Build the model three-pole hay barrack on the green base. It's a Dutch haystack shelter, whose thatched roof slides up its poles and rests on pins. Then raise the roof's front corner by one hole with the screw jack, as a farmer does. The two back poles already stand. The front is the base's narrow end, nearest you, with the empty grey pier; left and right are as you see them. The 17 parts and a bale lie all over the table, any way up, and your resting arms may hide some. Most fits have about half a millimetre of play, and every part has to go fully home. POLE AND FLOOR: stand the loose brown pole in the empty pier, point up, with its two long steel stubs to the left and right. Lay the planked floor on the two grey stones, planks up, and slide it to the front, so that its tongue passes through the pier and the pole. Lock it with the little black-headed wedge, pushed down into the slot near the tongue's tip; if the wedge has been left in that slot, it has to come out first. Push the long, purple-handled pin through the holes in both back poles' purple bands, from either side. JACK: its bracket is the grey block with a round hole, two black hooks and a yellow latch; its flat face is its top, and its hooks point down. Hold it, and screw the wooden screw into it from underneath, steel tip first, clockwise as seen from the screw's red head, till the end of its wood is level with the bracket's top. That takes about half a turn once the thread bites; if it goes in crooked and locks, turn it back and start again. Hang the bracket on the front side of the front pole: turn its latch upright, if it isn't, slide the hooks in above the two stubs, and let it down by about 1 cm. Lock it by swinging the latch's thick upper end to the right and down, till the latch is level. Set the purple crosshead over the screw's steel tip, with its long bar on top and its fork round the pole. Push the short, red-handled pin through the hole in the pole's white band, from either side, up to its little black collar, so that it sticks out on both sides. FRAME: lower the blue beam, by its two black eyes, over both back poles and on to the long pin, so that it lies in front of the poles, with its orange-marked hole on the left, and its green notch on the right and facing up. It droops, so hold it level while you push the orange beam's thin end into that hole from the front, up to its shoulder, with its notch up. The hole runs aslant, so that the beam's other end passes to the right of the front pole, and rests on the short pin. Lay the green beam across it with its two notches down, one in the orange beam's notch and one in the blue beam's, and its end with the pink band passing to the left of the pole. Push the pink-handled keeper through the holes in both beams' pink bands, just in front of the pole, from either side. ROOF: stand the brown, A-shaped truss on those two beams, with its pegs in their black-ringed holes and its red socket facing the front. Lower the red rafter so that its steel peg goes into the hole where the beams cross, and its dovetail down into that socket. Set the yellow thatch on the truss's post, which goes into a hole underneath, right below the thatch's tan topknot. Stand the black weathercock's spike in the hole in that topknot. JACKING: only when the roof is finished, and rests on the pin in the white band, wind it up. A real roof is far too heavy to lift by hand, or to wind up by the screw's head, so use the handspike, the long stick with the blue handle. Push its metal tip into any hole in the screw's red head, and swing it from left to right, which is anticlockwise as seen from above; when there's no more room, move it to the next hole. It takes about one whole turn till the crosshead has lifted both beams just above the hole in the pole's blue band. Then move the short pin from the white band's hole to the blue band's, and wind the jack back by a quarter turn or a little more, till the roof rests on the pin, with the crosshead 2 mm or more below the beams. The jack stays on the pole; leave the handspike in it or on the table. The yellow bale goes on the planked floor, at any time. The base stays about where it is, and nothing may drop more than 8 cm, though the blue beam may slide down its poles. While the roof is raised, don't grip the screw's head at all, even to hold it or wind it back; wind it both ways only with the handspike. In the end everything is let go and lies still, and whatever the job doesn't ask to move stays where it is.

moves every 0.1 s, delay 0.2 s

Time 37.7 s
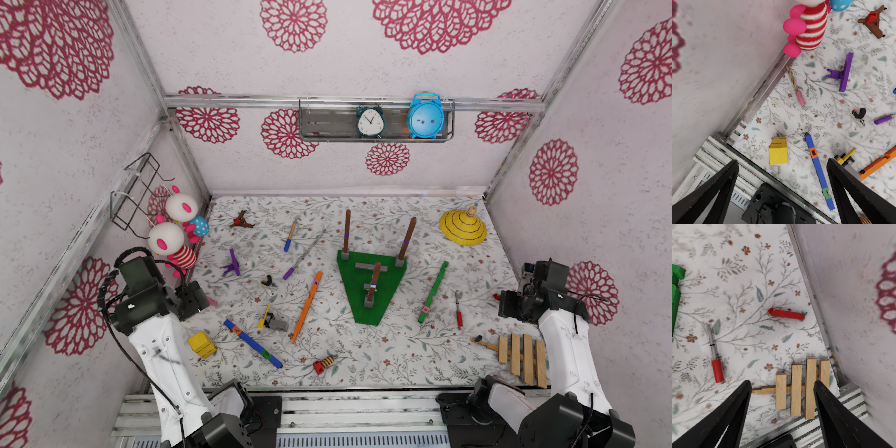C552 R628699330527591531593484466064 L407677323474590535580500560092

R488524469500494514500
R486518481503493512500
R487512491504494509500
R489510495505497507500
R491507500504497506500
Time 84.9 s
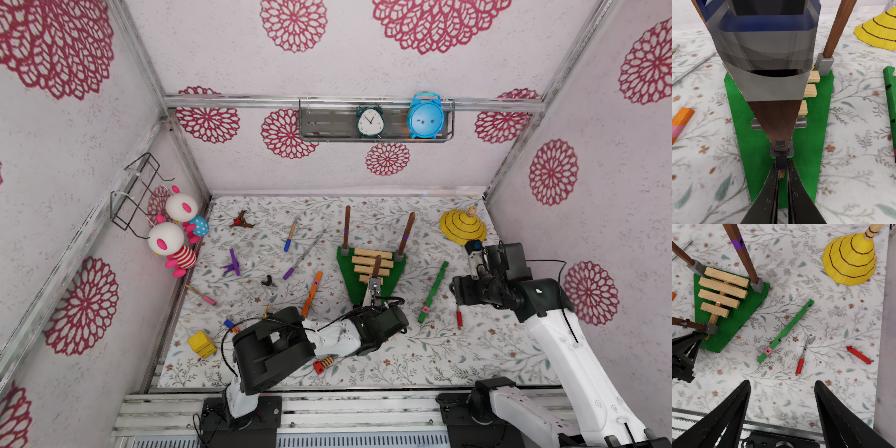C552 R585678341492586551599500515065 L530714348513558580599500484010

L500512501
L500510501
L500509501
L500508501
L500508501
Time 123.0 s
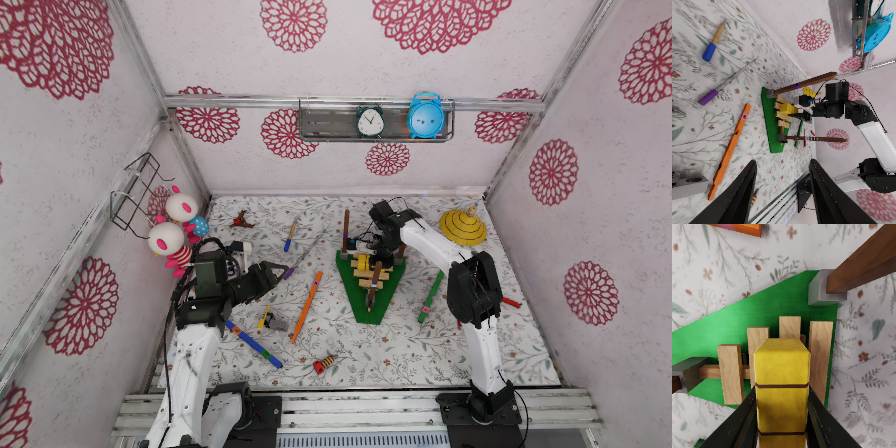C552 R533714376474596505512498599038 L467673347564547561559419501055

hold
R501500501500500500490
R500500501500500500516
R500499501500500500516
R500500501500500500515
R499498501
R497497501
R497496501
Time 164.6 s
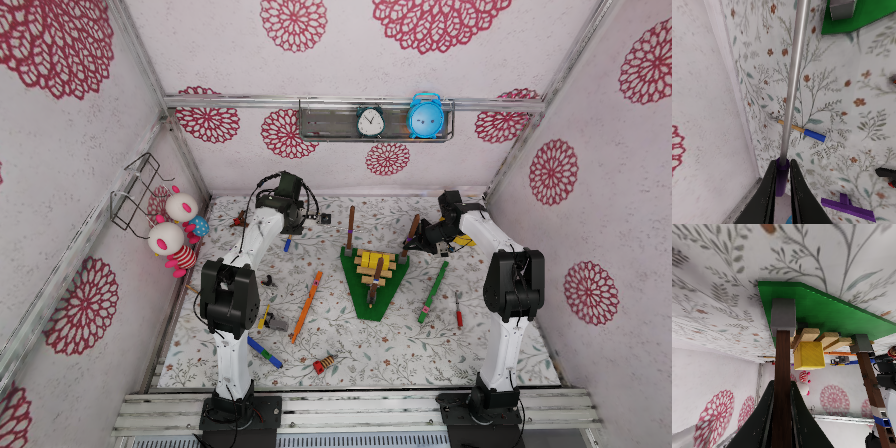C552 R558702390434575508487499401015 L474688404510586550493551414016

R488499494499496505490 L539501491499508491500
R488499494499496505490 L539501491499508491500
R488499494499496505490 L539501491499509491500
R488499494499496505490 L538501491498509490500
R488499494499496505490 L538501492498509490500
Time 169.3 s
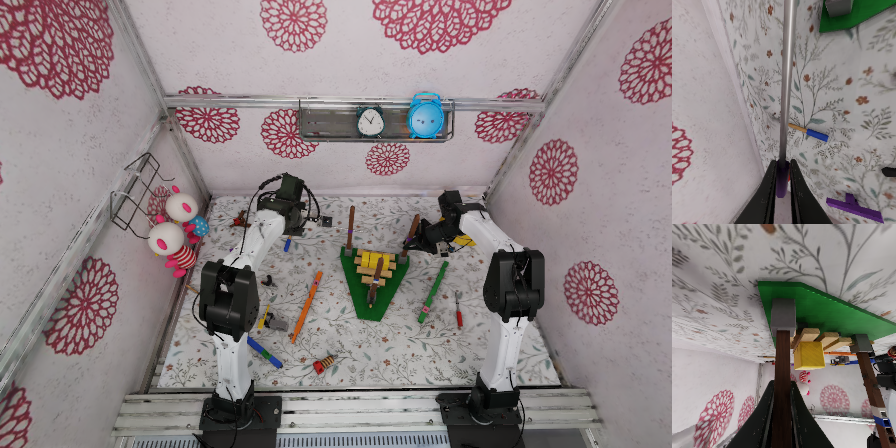C552 R558702390434575508487499401015 L475688404509585552488553416016

R488499494499496505490 L516502493497506496500
R488499494499496505490 L516502493497506496500
R488499494499496505490 L516503493497506496500
R488499494499496505490 L515502493497505496500
R488499494499496505490 L515503493497505496500
R488499494499496505490 L515502493497505496500
R488499494499496505490 L515502493497505496500
R488499494499496505490 L514503493497505496500
R488499494499496505490 L514503493497505496500
R488499494499496505490 L514503493497505496500
R488499494499496505490 L514503493497505496500
R488499494499496505490 L514503493497505496500
R488499494499496505490 L513503493497505496500
R488499494499496505490 L513503493497505496500
R488499494499496505490 L513503493497505496500
R488499494499496505490 L513503493497505496500
R488499494499496505490 L513502493497505496500
R488499494499496505490 L513503493497505496500
R488499494499496505490 L513503493497505496500
R488499494499496505490 L512503493497505496500
R488499494499496505490 L512503494497505496500
R488499494499496505490 L512503493496505496507
R488499494499496505490 L512503493496504496500
R488499494499496505490 L513503494496504496500
R488499494499496505490 L513503495496504496500
R488499494499496505490 L514503496496504496500
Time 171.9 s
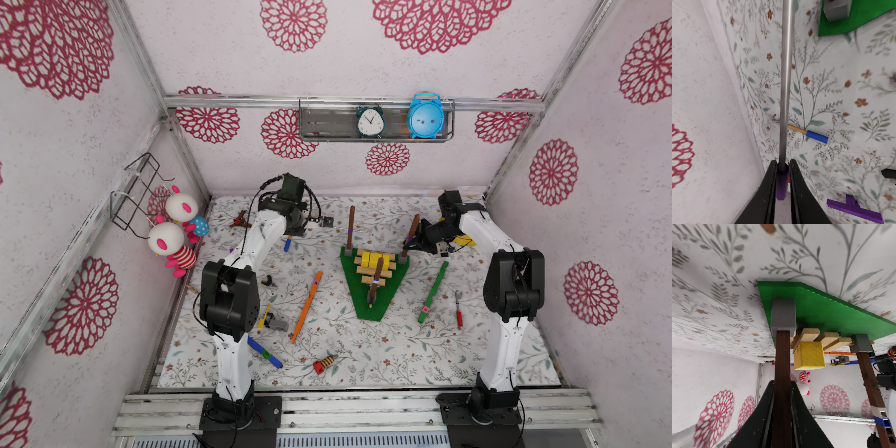C552 R558702390434575508487499401015 L476688403510585552488553416015

R488499494499496505490 L514503497496504496500
R488499494499496505490 L515503498496504496500
R488499494499496505490 L515503499496504496500
R488499494499496505490 L516503502497504496500
R488499494499496505490 L517503504498505496500
R488499494499496505490 L517502504498505496500
R488499494499496505490 L517502504499505496500
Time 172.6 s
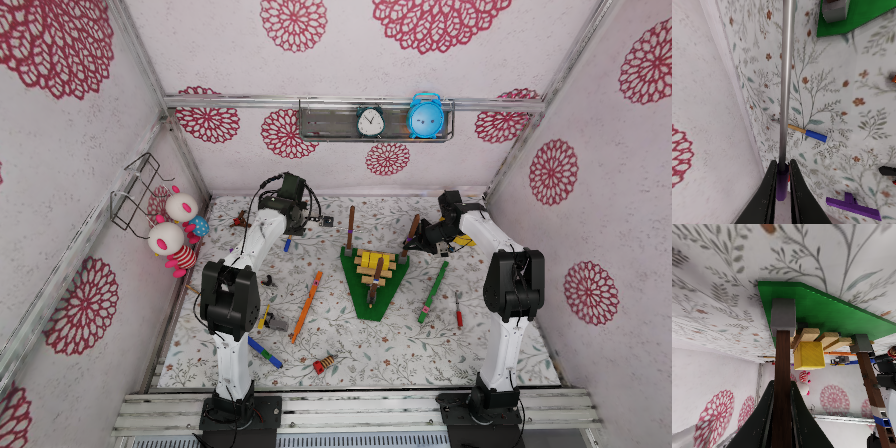C552 R558702390434575508487499401015 L476688403510585551488552416015

R488499494499496505490 L517503504499505495500
R488499494499496505490 L517503504499504495500
R488499494499496505490 L517503504499504495500
R488499494499496505490 L517503504499505495500
R488499494499496505490 L517503504499505495500
R488499494499496505490 L517503504499505495500
R488499494499496505490 L517503504499505495500
R488499494499496505490 L517503504499504495500
R488499494499496505490 L517503504499504495500
R488499494499496505490 L517503504499505495500
R488499494499496505490 L517502504499505495500
R488499494499496505490 L513502504501504497500
R488499494499496505490 L510501505502504498500
R488499494499496505490 L507502504502504499500
R488499494499496505490 L504502503502504499500
R488499494499496505490 L503503500501503499500
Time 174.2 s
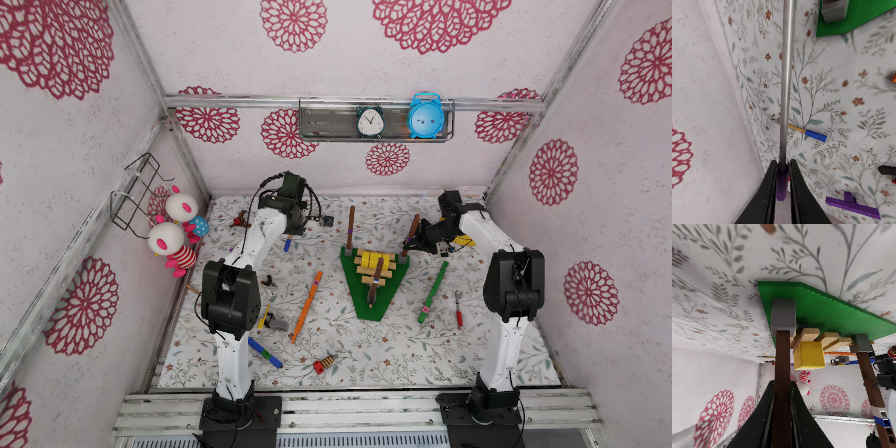C552 R558702390434575508487499401015 L476688403510586551487552415015

R488499494499496505490 L501503497500503499500
R488499494499496505490 L501502497499503499500
R488499494499496505490 L501502497499503499500
R488499494499496505490 L501502497499503499500
R488499494499496505490 L501502497499503499500
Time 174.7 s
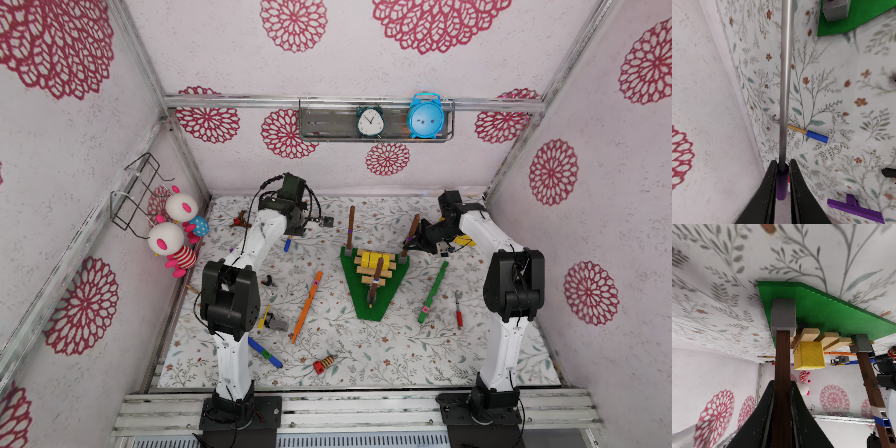C552 R558702390434575508487499401015 L476688404510585552487553416015

R488499494499496505490 L501502497499503499500
R488499494499496505490 L501502497498503499500
R488499494499496505490 L501502497498502499500
R488499494499496505490 L501502497
R488499494499496505490 L501502497
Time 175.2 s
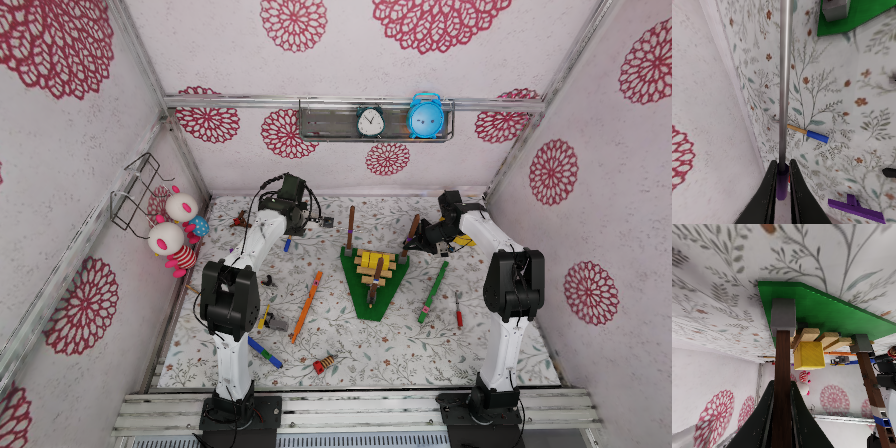C552 R558702390434575508487499401015 L476688403510585552486553416015

R488499494499496505490 L501502497
R488499494499496505490 L501502497
R488499494499496505490 L501502497
R488499494499496505490 L501502497
R488499494499496505490 L502502501499501499500
R488499494499496505490 L503502506
R488499494499496505490 L503502506
R488499494499496505490 L503502505
R488499494499496505490 L503503506
R488499494499496505490 L503503506
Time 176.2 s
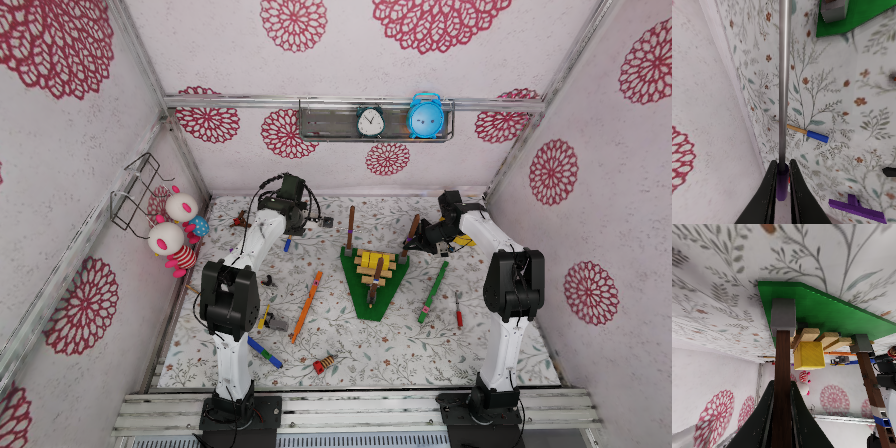C552 R558702390434575508487499401015 L476688403511585552486553416015

R488499494499496505490 L503503506
R488499494499496505490 L503503506
R488499494499496505490 L503503506
R488499494499496505490 L503503506
R488499494499496505490 L503503506
R488499494499496505490 L503503506
R488499494499496505490 L503503506
R488499494499496505490 L503503506
R488499494499496505490 L503503506
R488499494499496505490 L515494510505507495521
R488499494499496505490 L526484514510513490521
R488499494499496505490 L516486515513516488513
R488499494499496505490 L486494515513512490500
R488499494499496505490 L464502511512509490500
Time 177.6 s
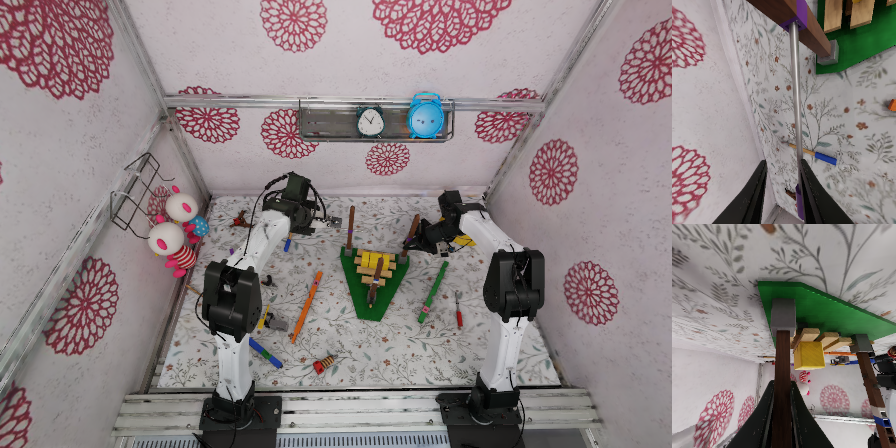C552 R558702390434575508487499401015 L490685403531579552479559422035

R488499494499496505490 L456503511512509490500
R488499494499496505490 L458502509513510489500
R488499494499496505490 L463501508514511489500
R488499494499496505490 L464502506513511488500
R488499494499496505490 L464504505512510488500
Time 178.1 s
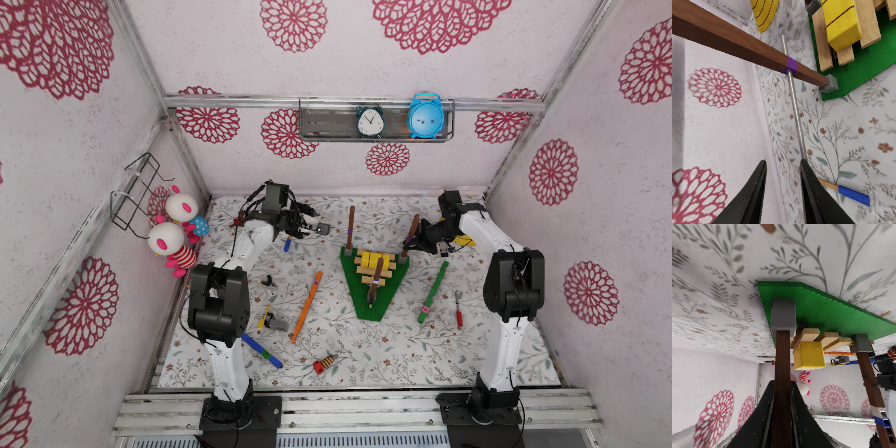C552 R558702390434575508487499401015 L490683401564560549478575437035

R488499494499496505490 L464507506511510488500
R488499494499496505490 L464513507509509488500
R488499494499496505490 L463525511505507489500
R489499494499496505490 L462539514500504491500
R489499494499496505490 L463544516496500494500
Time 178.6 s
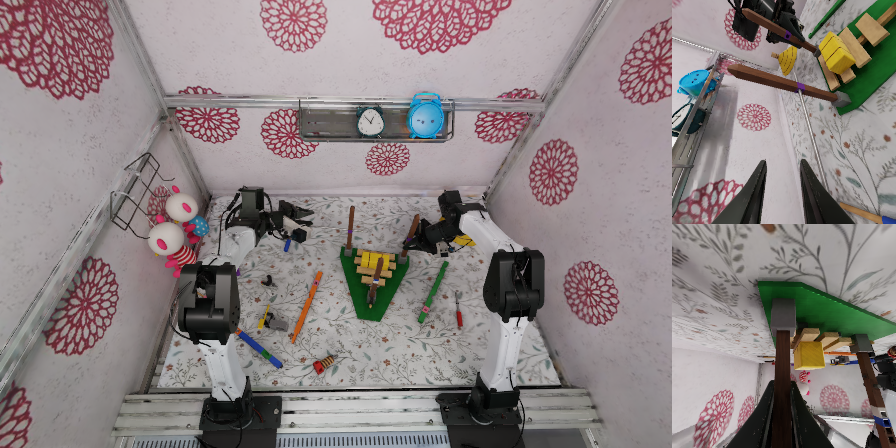C552 R558702390434575508487499401015 L486675398588531537485591461035

R488499494499496505490 L466540517496497497500
R488499494499496505490 L468535519494493500500
R489499494499496505490 L468534522493489502500
R489499494499496505490 L469533524491487505500
R489499494499496505490 L469533525491485506500
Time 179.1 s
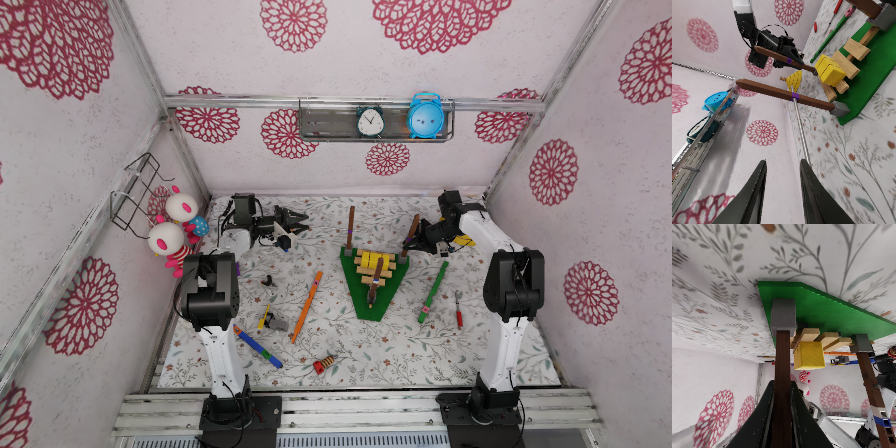C552 R558702390434575508487499401015 L482679396596515523493594468035

R489499494499496505490 L470533525490484507500
R489499494499496505490 L471534524489484507500
R489499494499496505490 L470534524489484507500
R489499494499496505490 L470535524489483507500
R489499494499496505490 L474532522490484507500
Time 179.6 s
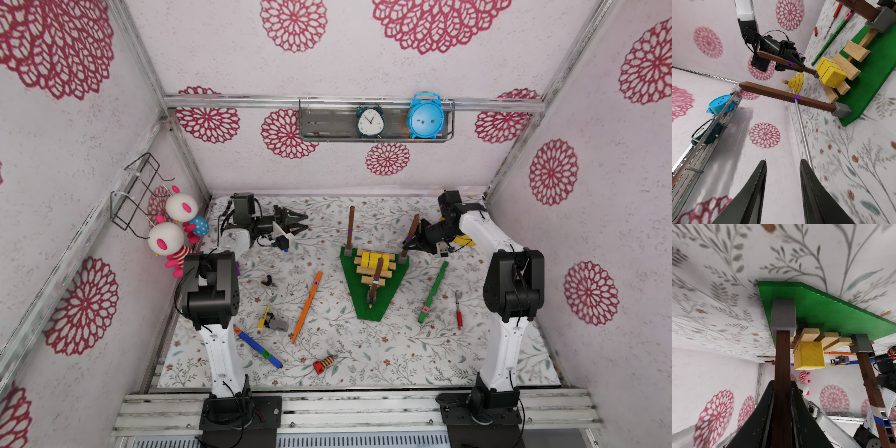C552 R558702390434575508487499401015 L481679396597513521494595469035

R489499494499496505490 L483525518492487507500
R489499494499496505490 L492517513494490507500
R489499494499496505490 L495512510496492506500
R489499494499496505490 L496507509498494505500
R489499494499496505490 L498504507500496504500
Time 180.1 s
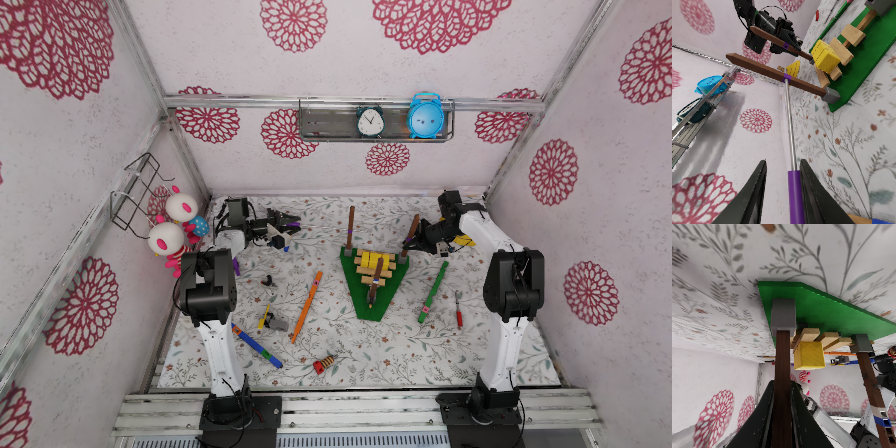C552 R558702390434575508487499401015 L475686400594518529494592461035

R489499494499496505490 L499502505501497502500
R489499494499496505490 L500501503
R489499494499496505490
R489499494499496505490
R489499494499496505490
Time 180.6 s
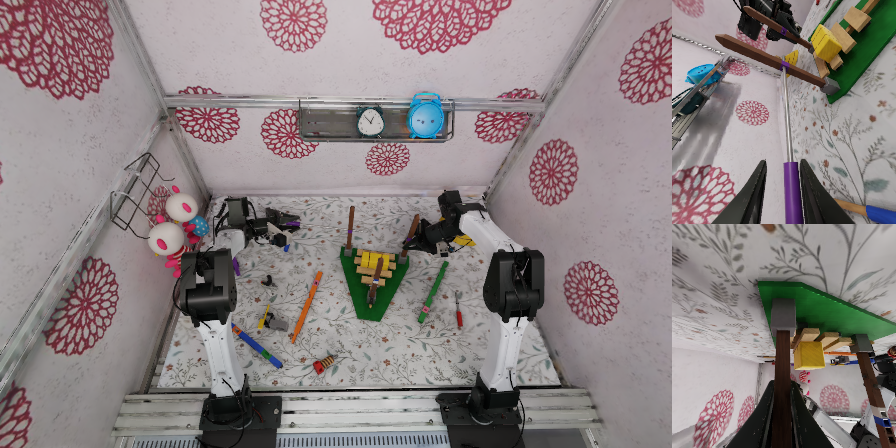C552 R558702390434575508487499401015 L474688402592522533493591459036

R489499494499496505490 L501501498
R489499494499496505490 L501502498
R489499494499496505490 L500502497
R489499494499496505490 L500501498
R489499494499496505490
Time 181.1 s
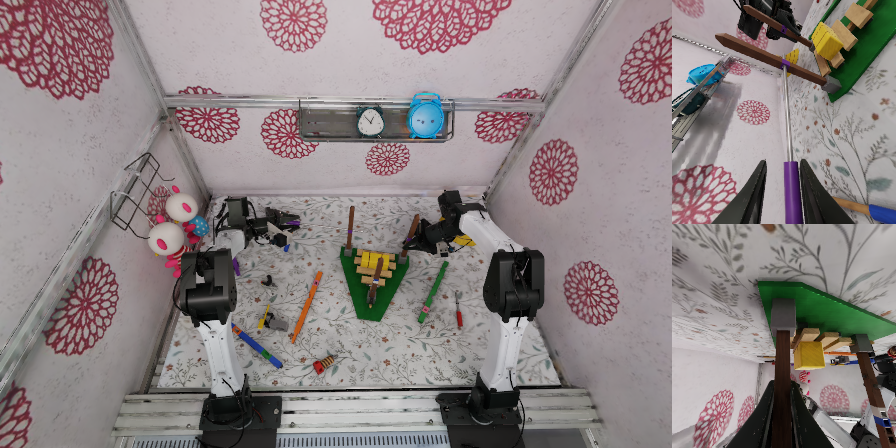C552 R558702390434575508487499401015 L474687402592522534493591460036

R489499494499496505490 L501500498
R489499494499496505490
R489499494499496505490 L497502498499501500492
R489499494499496505490 L493503498499501500492
R489499494499496505490 L492502500499501500495
R489499494499496505490 L489500503500499500500
R489499494499496505490 L490497504501499500472
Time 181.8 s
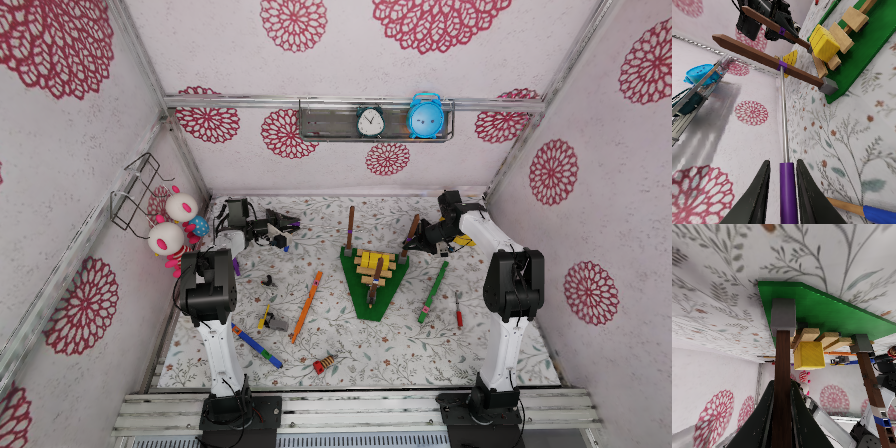C552 R558702390434575508487499401015 L474689402592522533493591458028

R489499494499496505490 L493494504502500500472
R489499494499496505490 L496494504502500500485
R489499494499496505490 L496494504502500500485
R489499494499496505490 L496494503502500500485
R489499494499496505490 L496495503
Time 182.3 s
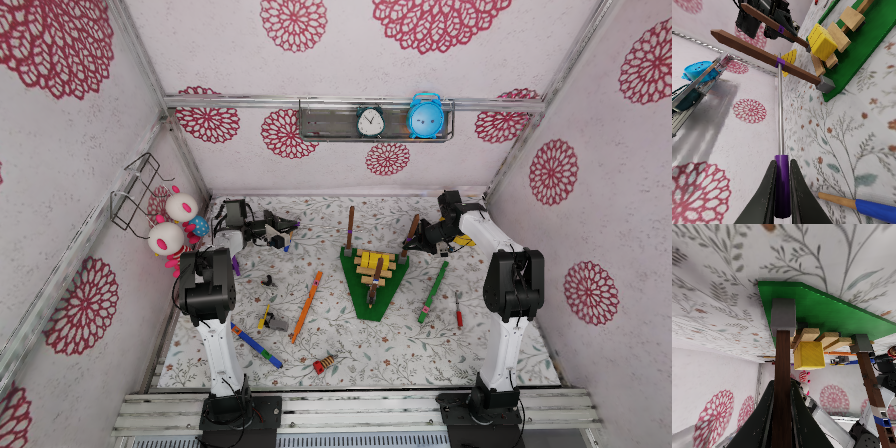C552 R558702390434575508487499401015 L472690402592523533493590457015

R489499494499496505490 L496495503
R489499494499496505490 L496495503
R489499494499496505490 L498496502
R489499494499496505490 L499497501
R489499494499496505490 L499497501
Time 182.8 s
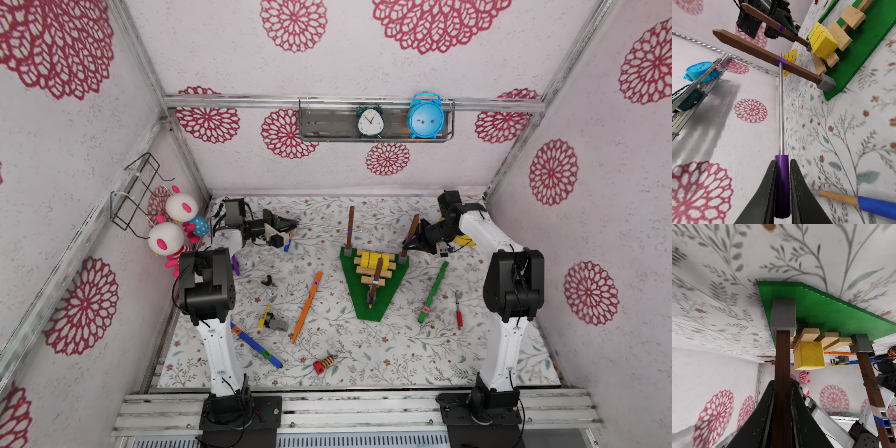C552 R558702390434575508487499401015 L472689402592522533493590458015

R489499494499496505490 L499497501
R490499494499496505490 L499497501
R490499494499496505490 L500497501
R490499494499496505490 L500497501
R490499495499496505490 L500498501
R490499495499496505490 L500498501
R490499495499496505490 L499498501
R490499495500496505490
R490499495500496505490
R490499495500496505490
R490499494499496505490
R490499494499496505490
R490499494499496505490 L504498502
R490499495499496505490 L507497503501498501490
R490499495499496505490 L512497503
R490499495499496505490 L516498501501499500490
R490499495500496505490 L519499500
R490499495500496505490 L522498499
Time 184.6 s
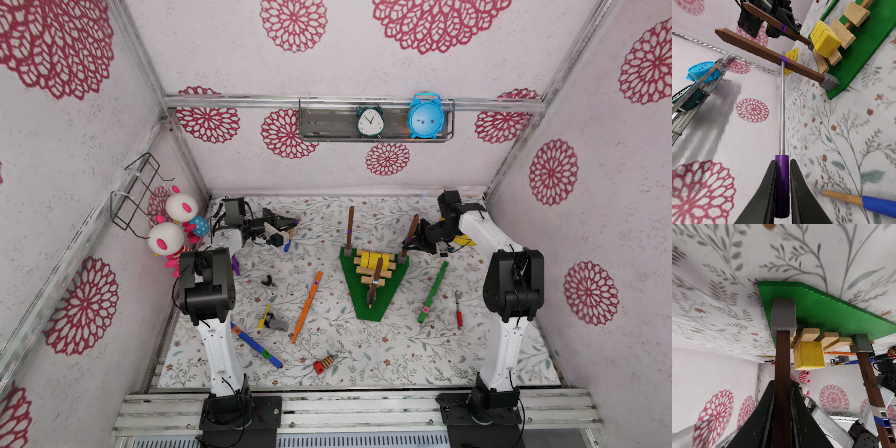C552 R558702390434575508487499401015 L472689403592522534494591459015

R490499495499496505490 L526497498
R490499494499496505490 L530497497500501502490
R490499494499496505490 L534497495
R490499495500496505490 L537496492501504502490
R490499495499496505490 L536496491501504502490
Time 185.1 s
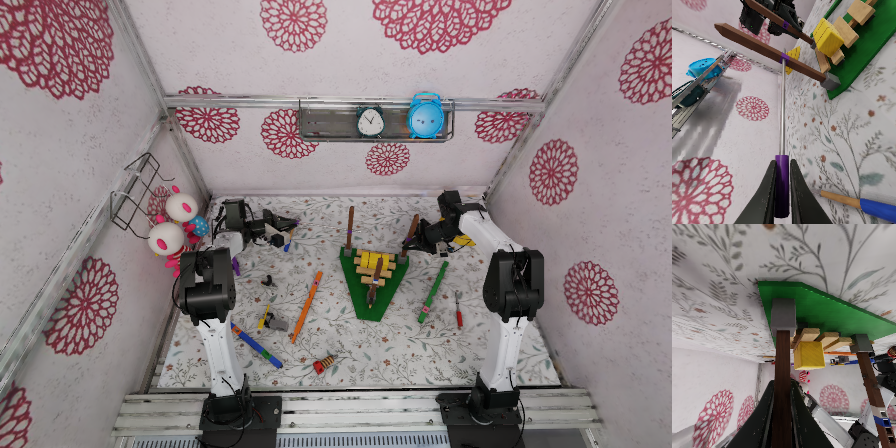C552 R558702390434575508487499401015 L472690403591521535496590457015

R490499494499496505490 L536496491501505502490
R490499494499496505490 L536495490501505502490
R490499495500496505490 L536495490502505502490
R490499495500496505490 L535495490502505502490
R490499494499496505490 L535495490501505502490
R490499494499496505490 L535495490501505502490
R490499494499496505490 L535495490502505502490
R490499495499496505490 L535495490502505502490
R490499494499496505490 L535495490502505502490
R490499495500496505490 L535495490502505502490
R490499495500496505490 L535495490502505502490
R490499495499496505490 L535495490502505502490
R490499494499496505490 L500500500500500500490
R490499494499496505490
R490499495500496505490 L502500500
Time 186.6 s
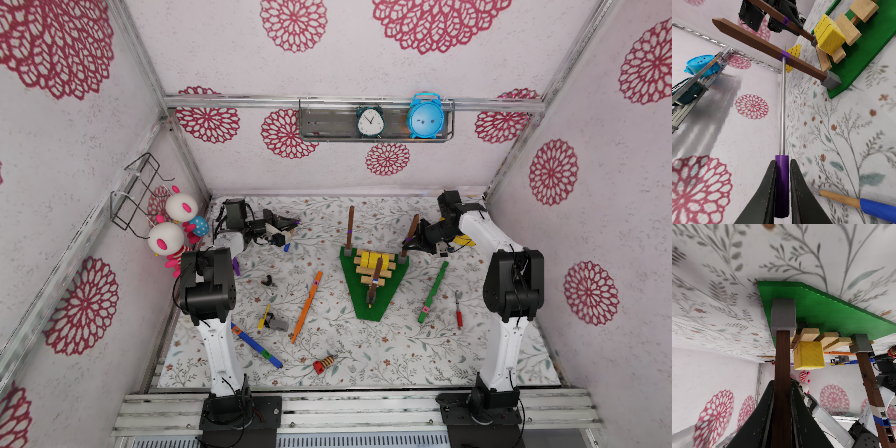C552 R558702390434575508487499401015 L472690404591521537496590457015

R490499495500496505490 L505500499
R490499494499496505490 L505495501506500501490
R490499494499496505490 L505490503511500501490
R490499494499496505490 L506488503514500501490
R490499494499496505490 L506485502517499501490
R490499495500496505490 L508484502518499500490
R490499495500496505490 L510484501519499500490
R490499495500496505490 L511484501519500501490
R490499494499496505490 L512483501519499501490
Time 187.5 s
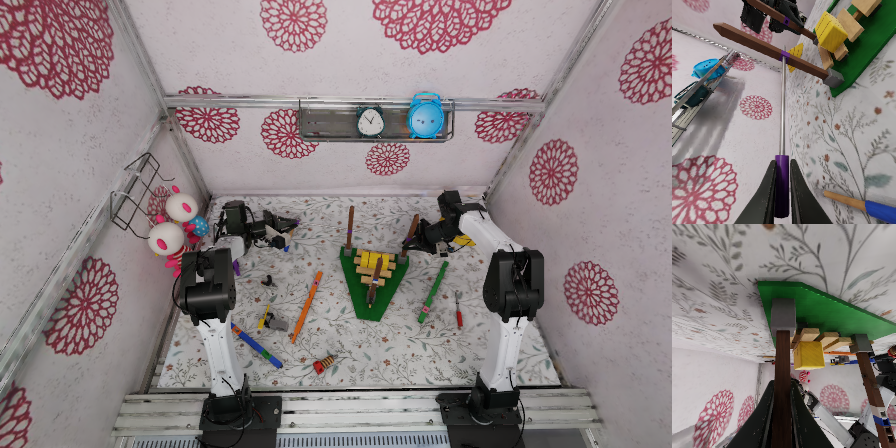C552 R558702390434575508487499401015 L472690404591517538498593463015

R490499494499496504490 L513485500519500500490
R491499495500496504490 L515487499517500500490
R491499495500496504490 L516493498514501500490
R491499495500496504490 L518498497510501500490
R491499495500496504490 L518498497508501500490
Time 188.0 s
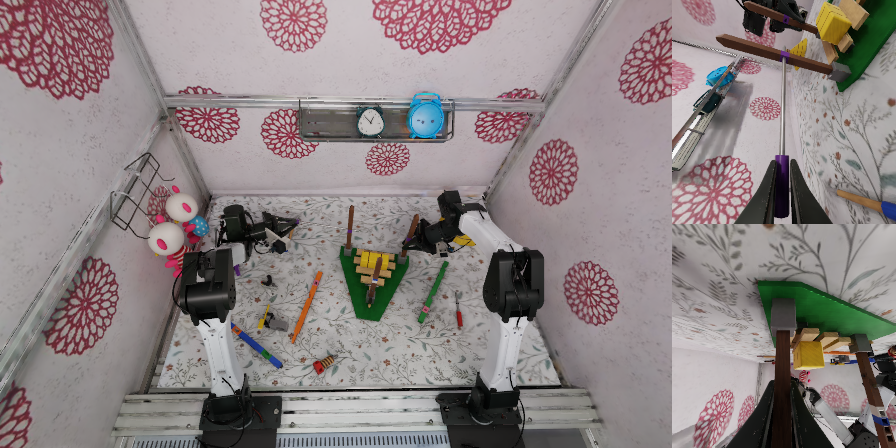C552 R558702390434575508487499401015 L472689403590512541499597476015

R490499495500496504490 L517498497506501500490
R490499495500496504490 L518498497505501501490
R491499495500496504490 L518498498504501501490
R491499495500496504490 L518499498503501501490
R490499495500496504490 L518499498503501501490
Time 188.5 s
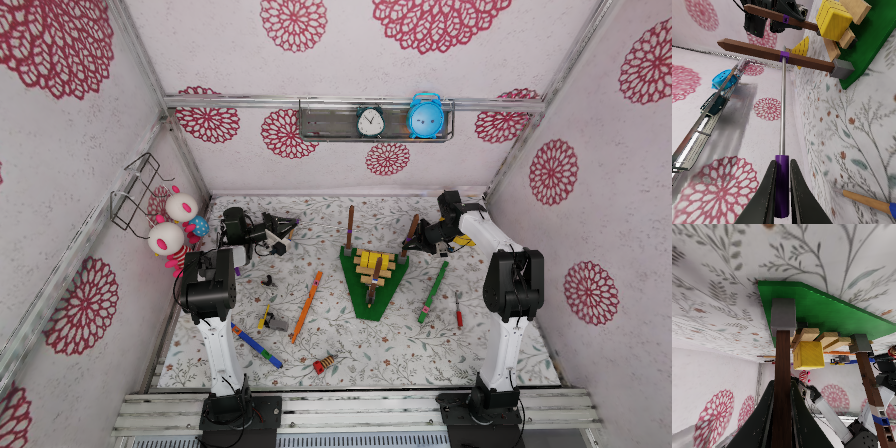C552 R558702390434575508487499401015 L472689403590509542499598480015

R490499495500496504490 L517499498503501501490
R491499495500496504490 L516499498
R491499495500496504490 L517499498
R490499495500496504490 L517500498
R490499495500496504490 L517500498
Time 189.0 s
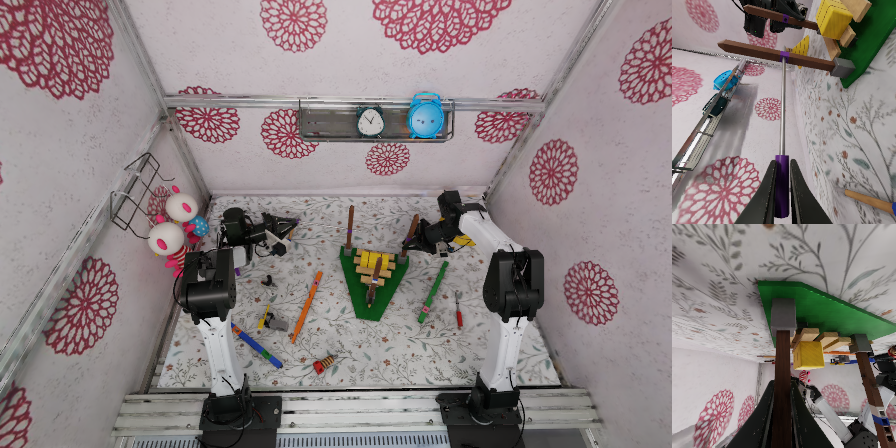C552 R558702390434575508487499401015 L472689403590508543499598482015

R491499495500496504490 L517500498
R491499495500496504490 L517500498
R491499495500496504490 L517500498
R491499495500496504490 L517500498
R491499495500496504490 L518499498503503501508
R491499495500496504490 L519499497505503502500
R491499495500496504490 L522499497504504502500
R490499495500496504490 L526500496503504502500
R491499495500496504490 L529500495503505502500
R490499495500496504490 L533500494503506502500
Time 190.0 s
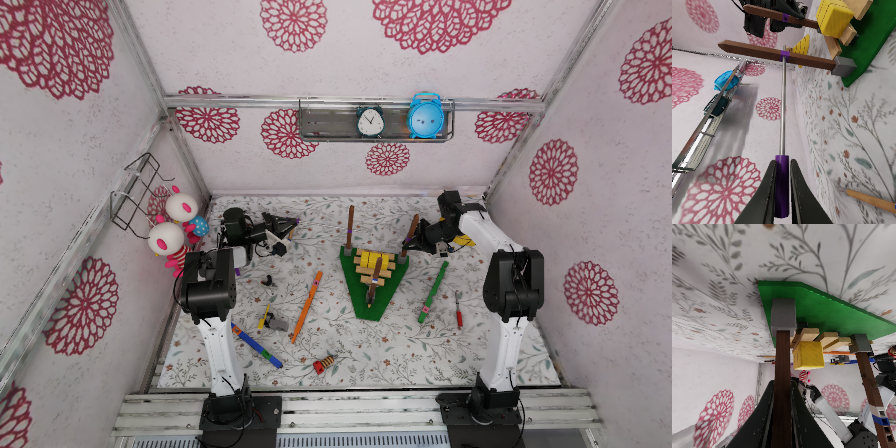C552 R558702390434575508487499401015 L472688403590508543499599484016

R490499495500496504490 L536500493502507501500
R491499495500496504490 L539500492502508501500
R490499495500496504490 L542500490502509501500
R490499495500496504490 L545500488501510501500
R490499495500496504490 L545500486501511501500
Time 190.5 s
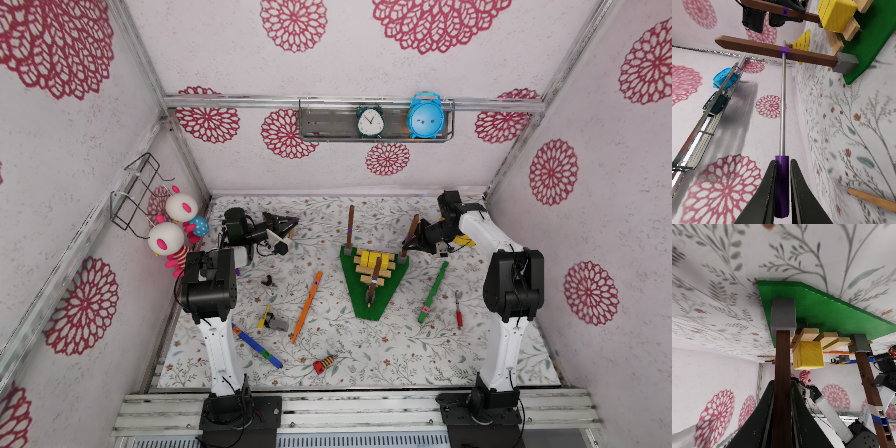C552 R558702390434575508486499401015 L472688404589509546499599484016

R490499494500495504490 L545500484501512500500
R490499494500495504490 L545500483501513500500
R490499495500495504490 L544500482501514500500
R490499495501495504490 L544500481501514500500
R490499495501495504490 L544500481501515500500
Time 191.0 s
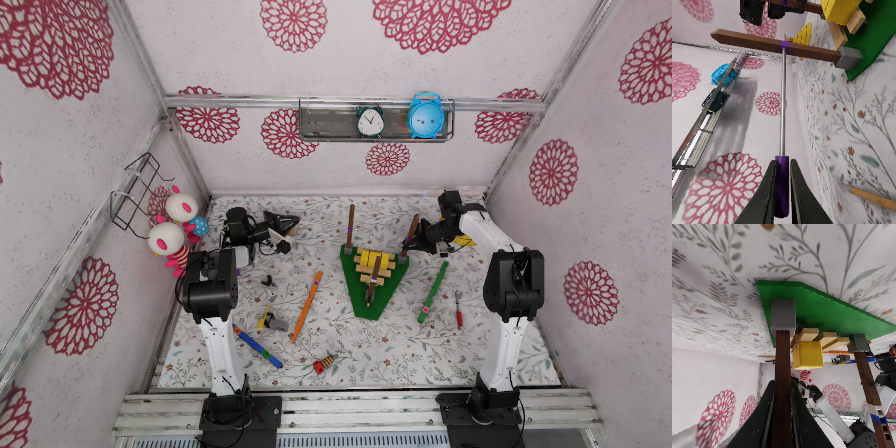C552 R558702390434575508486498401015 L473688406587509548498599485016

R490499495500495504490 L544500481501515500500
R490499494500495504490 L544500481501515500500
R490499495501495504490 L544500481501515500500
R490499495501495504490 L544501481501515500500
R490499495500495504490 L544500481501515500500
R490499494500495504490 L544500481501515500500
R490499495501495504490 L544500480501515500500
R490499495501495504490 L544501480501515500500
R490499495501495504490 L544501480501515500500
R489499494500495504490 L500500500500500500500
R490499494500495504490
R490499494500495504490 L503500499
R490499495501495504490 L503500499
R490499495501495504490 L507501492502506500500
R490499495501495504490 L511501484503512501500
R490499494500495504490 L514501484503512501500
R490499494500495504490 L517501484503512501500
R490499494500495504490 L520502484501512500500
R490499495501495504490 L522502484501512500500
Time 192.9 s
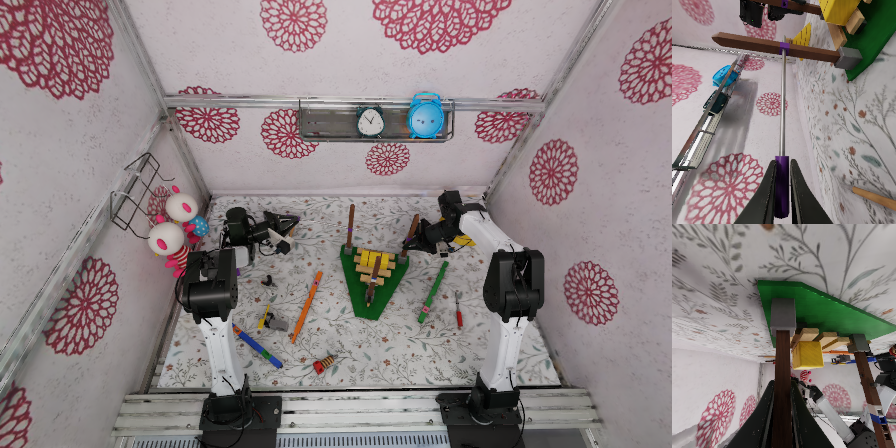C552 R558702390434575508486498401015 L472688405587508548498599486016

R490499495501495504490 L525502484501512500500
R490499495500495504490 L528502483500513500500
R490499494500495504490 L530502482500513500500
R490499495501495504490 L533502482500514500500
R490499495501495504490 L533502482500514500500
R490499495501495504490 L534502481500514500500
R490499494500495504490 L534502481500514500500
R490499494500495504490 L534502481500514500500
R490499495500495504490 L534502481500514500500
R490499495500495504490 L534502481500514500500
R490499495501495504490 L534502481500514500500
R490499495501495504490 L534502481500514500500
R490499495500495504490 L534502481500514500500
R490499494500495504490 L534502481500514500500
R490499495500495504490 L534502481500514500500
R490499495500495504490 L534502481500514500500
R490499495501495504490 L534502481500514500500
R490499495501495504490 L534502481500514500500
R490499495500495504490 L534502481500514500500
R490499494500495504490 L500500500500500500500
R490499495501495504490
R490499495501495504490 L502500499
R490499495500495504490 L503500499
R490499494500495504490 L500501500501500501505
R490499495500495504490 L497502501502499502500
R490499495501495504490 L494502502502499502500
R490499495500495504490 L491502502502498502500
R490499495500495504490 L489502503502498502500
